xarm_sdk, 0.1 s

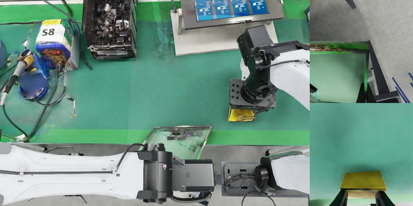R 187 -187 27, -7 1 -100, -8 -100 0, 42. L 6 29 48, 2 1 -100, -90 43 -2, 3. Camera -4 2 712, 28 6 -96, 1 -100 -6
right.set_servo_cartesian([187.0, -187.4, 27.1, -179.9, 4.1, -4.8])
right.set_gripper_position(379)
left.set_servo_cartesian([6.2, 28.8, 47.8, -179.0, 0.8, -115.4])
left.set_gripper_position(27)

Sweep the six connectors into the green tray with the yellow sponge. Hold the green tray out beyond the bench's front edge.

right.set_servo_cartesian([184.2, -188.5, 21.0, -179.7, 4.6, -4.8])
right.set_gripper_position(335)
left.set_servo_cartesian([44.5, 37.4, 49.7, -179.6, 1.1, -118.5])
left.set_gripper_position(0)
